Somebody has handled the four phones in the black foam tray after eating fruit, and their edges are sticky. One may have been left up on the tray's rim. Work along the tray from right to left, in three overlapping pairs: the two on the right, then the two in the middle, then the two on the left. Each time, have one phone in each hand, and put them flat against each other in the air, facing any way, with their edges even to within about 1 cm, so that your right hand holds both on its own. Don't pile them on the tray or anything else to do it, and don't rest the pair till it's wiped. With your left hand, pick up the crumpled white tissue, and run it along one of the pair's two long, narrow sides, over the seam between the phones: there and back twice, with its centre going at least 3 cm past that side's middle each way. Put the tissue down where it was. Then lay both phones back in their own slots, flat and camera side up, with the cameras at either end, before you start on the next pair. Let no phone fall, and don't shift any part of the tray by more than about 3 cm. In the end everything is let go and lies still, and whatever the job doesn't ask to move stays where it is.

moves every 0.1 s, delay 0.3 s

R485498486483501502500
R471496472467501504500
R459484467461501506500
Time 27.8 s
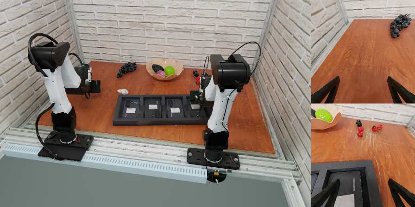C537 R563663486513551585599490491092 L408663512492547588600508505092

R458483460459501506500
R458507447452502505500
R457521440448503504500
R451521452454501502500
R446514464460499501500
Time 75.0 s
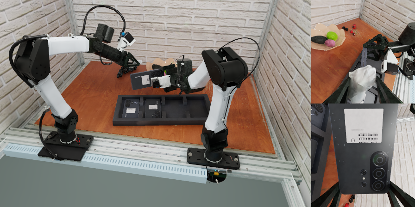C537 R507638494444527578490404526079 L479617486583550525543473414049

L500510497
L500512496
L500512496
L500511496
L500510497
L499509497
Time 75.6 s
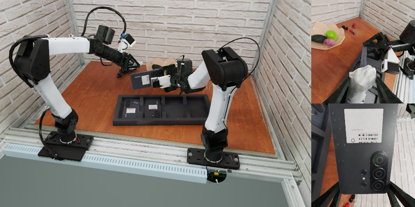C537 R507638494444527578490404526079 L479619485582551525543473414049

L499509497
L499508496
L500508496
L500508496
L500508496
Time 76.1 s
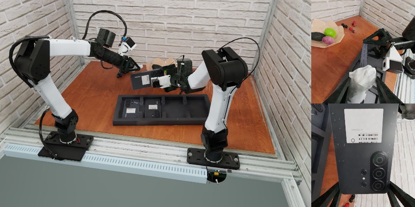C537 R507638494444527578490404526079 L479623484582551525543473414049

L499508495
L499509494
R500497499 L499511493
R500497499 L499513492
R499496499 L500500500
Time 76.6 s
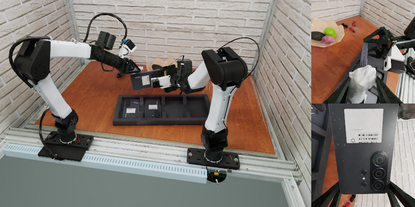C537 R508639494445528578490404527079 L480624484582550526543474414049

R499495500 L500500500500500500490
R499495500
R499496500
R499496500
R499496500 L498502496499500500490
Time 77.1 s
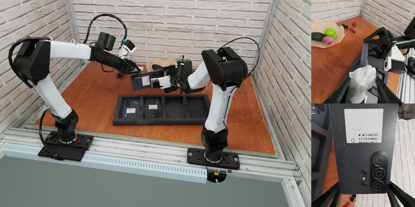C537 R508639494445529578489404527079 L480625484583550527543475413049

R500496500 L497502493498501500490
R499497500 L508502497498503500490
R499497500 L518502501498505500490
R499496500 L531502506498508500490
R500497500 L540504509498510500490
R500497500 L535505508498509500490
R499497499 L536504507499510499490
R498497499 L539504506499511499490
R497497499 L535505504499511499490
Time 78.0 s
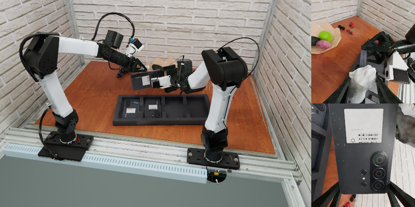C537 R508639494445529579490404527079 L490625489584551521538474411049

R498497499 L529505502499510500490
R498498499 L522506500499509500490
R498498499 L515506497498507500490
R498498499 L508507494498505500490
L493507488498502501490
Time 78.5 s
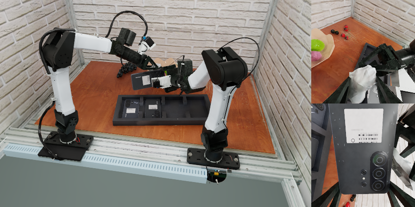C537 R508639494445528578490404527079 L503624494586550514530474408049

L482507485498499501490
L468507480498496501490
R502499501 L457507477497494501490
R509499505501505499490 L459507478497494502490
R513500508501507498490 L457509481496492502490
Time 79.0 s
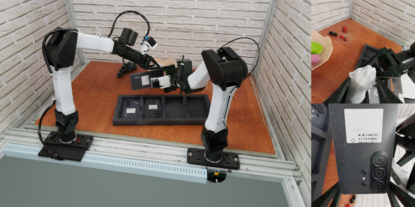C537 R505639492441528575490404527079 L501624492586548514529475408049

R512501507500506498490 L456510483496491502490
R509503505500504499490 L460512484495491503490
R506503503499503499490 L465512487495492503490
R502503500 L471512488495493503490
R497504498 L478514491495495503490
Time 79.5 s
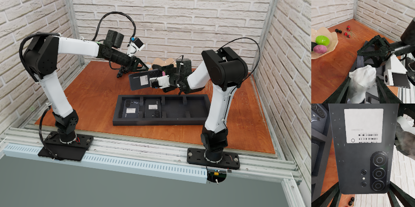C537 R506637493443527578490404525079 L486622485585547522537476410049

R496504497 L485513493495497502490
R497504497 L501512500496500502490
R497504497 L513511504496503502490
R498504498 L527511509496506502490
R497501498 L536508513497508502490
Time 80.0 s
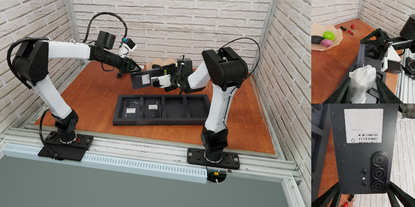C537 R508637494445526579490404525079 L481622483584548526541475412049

R495499497500497501490 L536506510498508501490
R494498497501497502490 L536504508499509500490
R494497498501497502490 L537504508500510500490
R495497498501497501490 L534504506500510500490
R496498498 L528504504499509500490
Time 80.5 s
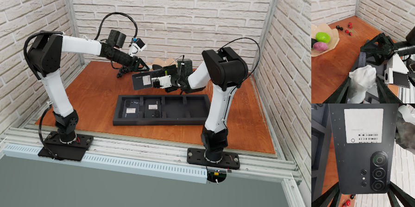C537 R509639494447529580489405528079 L493625489584550519536473411049

R497498499 L523505501499509500490
R498498499 L515505498498507500490
L508506495498506500490
L492507488498502501490
L481508484498500501490
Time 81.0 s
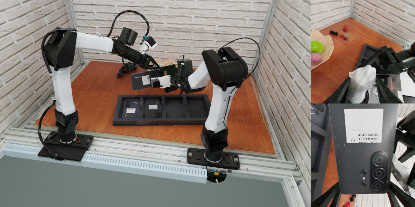C537 R508638494444528578490404527079 L504624494586549513529474408049

L468508479498497501490
R502500502 L457507476498494501490
R509500506501504499490 L459507478497494502490
R513500508501506499490 L457509481496492502490
R511501507500506499490 L456510484496491502490
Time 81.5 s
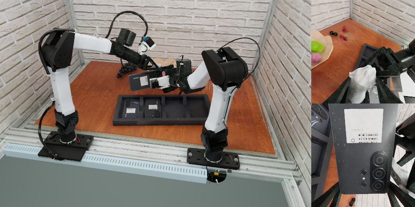C537 R504638491439528574489404527079 L498624490586548515530475408049

R507503504499504499490 L460512485495491502490
R504503502 L466512487495492503490
R502503500 L471511489496493503490
R499503499 L479512492496495502490
R498503498 L485512493496497502490
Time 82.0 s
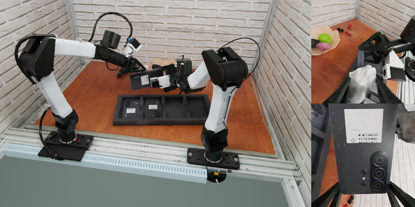C537 R507637494444527578489404525079 L484622484585547523538475411049

R497503498 L482505494496496502490
R498503498 L475498494496495502490
R498503498 L466489493496495502490
R498503498 L464482492497497502490
R498503498 L475486492
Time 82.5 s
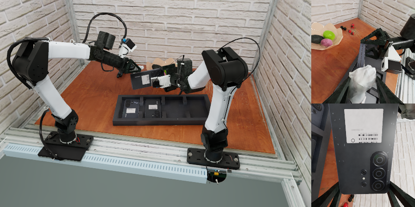C537 R507637494445527579490404525079 L478622483583549527543474413049

R498503498 L488490491
R498503498 L497497491500504500490
R499503499 L498499493500503499490
R499503499 L499497495501503499490
R500503499 L499497495
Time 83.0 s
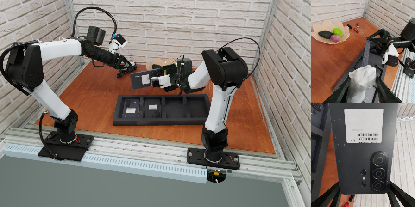C537 R507637494445527579490404526079 L470618482581551529548473416049

R499502499 L499497496
L499497498
hold
hold
hold
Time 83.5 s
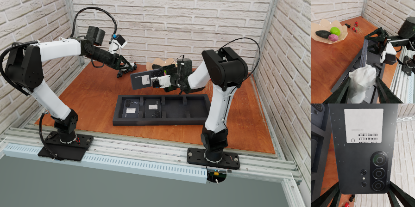C537 R507638494445528579490404527079 L470617481582550528545473415049

hold
L477500491499503502490
L455498482499506504490
R501510498490503504490 L453505504504506509490
R501519496481506508490 L468512525510508514490
R502525493471511513490 L489535543509512518490
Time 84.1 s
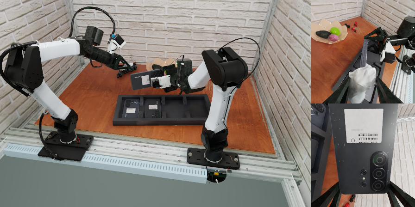C537 R507638494444528578490404527079 L463618481581552528546473415049

R502528491465515516490 L498554551506514521490
R503528489463518517490 L498566552505515522490
R504527487462520517490 L496567552506515522490
R506526484462522516490 L494570547506516522490
R507525481462524515490 L493573543506516521490
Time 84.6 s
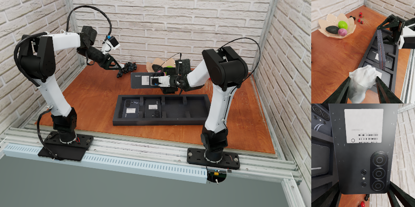C537 R507645492447543573505416553079 L456630496574564522538487409049

R508524477462525513490 L493574536504515519490
R510523474463527512490 L493574531503514516490
R512522472463528510490 L495562522502510512490
R513521469464530509490 L496551515502505508490
R515519466465531507490 L496538507501502505490
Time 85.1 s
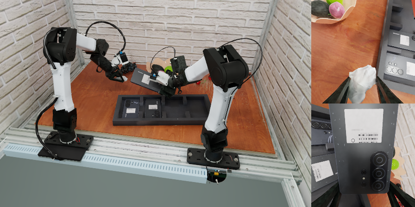C537 R508651487456564563536448577079 L455658512561579510521496402049

R517518463466532505490 L496531502500501504490
R519515461467533503490 L496530496498500504490
R521513460468534501490 L495531492495500504490
R524510457469535499490 L495527491495499504490
R526508454470535497490 L496524492495499503490
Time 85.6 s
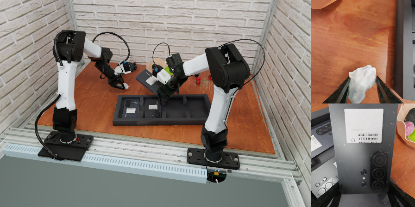C537 R512655478468581548568485571079 L455669517558580511516502401049

R529505451471536494490 L496520491495499503490
R531503448471537492490 L496518491495499503490
R534500446472537489490 L496519491494499503490
R538497444473538486490 L496519490494499503490
R533499454479530486490 L496517491494499503490
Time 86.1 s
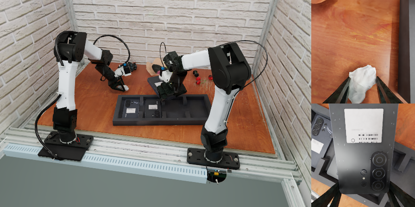C537 R516654466481593531592507538079 L455671517558581511516502401049

R528501464485522487490 L497511493496499503490
R523511475490513488490 L498503497
R520519482493506489490 L499502498
R520526482493502489490 L499502498
R521535480492500488490 L499501498
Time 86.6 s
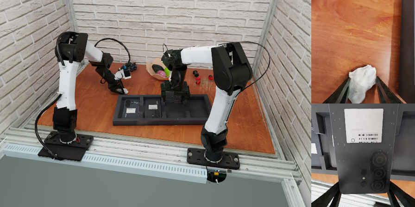C537 R521652457491598517600509502079 L454675515557582508516499401049

R522532479492499487490 L499501498
R521525480492498487490 L499501498
R519519484493498488490 L499502498
R519518484493498488490 L499501498
R520518483493498488490 L499502498
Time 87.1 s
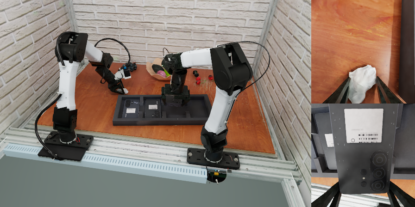C537 R521656456492598517600509498079 L454675515557582508516499401049

R520518482492498487490 L499501498
R519516483492498488490 L499501498
R515512486493498491490 L498501498
R511507490496498494490 L498501498
R506503494498498497490 L498501498
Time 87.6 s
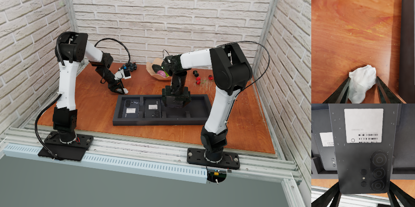C537 R523658454496599515600504498079 L454675515557582508516499401049

R503500497 L498501498
L498501499
hold
hold
hold
